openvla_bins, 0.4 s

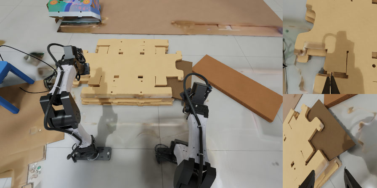R 259 3 805, 15 -26 95, 60 79 12, 45. L -350 -145 886, -7 -8 99, 100 -6 7, 0. Camera 867, 1 -55 -84

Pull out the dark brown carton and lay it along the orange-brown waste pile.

138 150 163 175 127 212 126 117 106 187 139 122 122 0
